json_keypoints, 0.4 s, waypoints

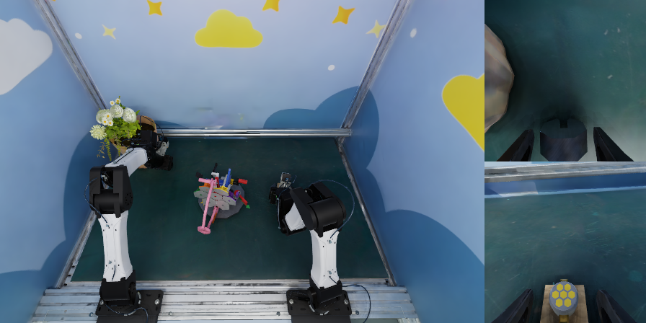R 439 -235 32, 93 -10 -36, -12 -99 -3, 60. L 562 309 32, 45 -6 -89, -14 -99 0, 60. Camera -122 -54 889, 63 0 -77, 0 -100 0
{"right": {"points": [327.7, -222.8, 75.2, 443.6, -194.9, 33.0, 434.3, -274.3, 30.7]}, "left": {"points": [507.1, 316.3, 138.2, 556.2, 269.4, 31.5, 567.1, 348.4, 31.6]}}

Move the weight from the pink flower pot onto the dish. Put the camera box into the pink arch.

{"right": {"points": [328.0, -222.3, 67.0, 442.9, -193.6, 22.6, 434.6, -273.5, 22.1]}, "left": {"points": [506.9, 316.3, 136.3, 555.3, 269.3, 29.3, 566.2, 348.4, 29.3]}}
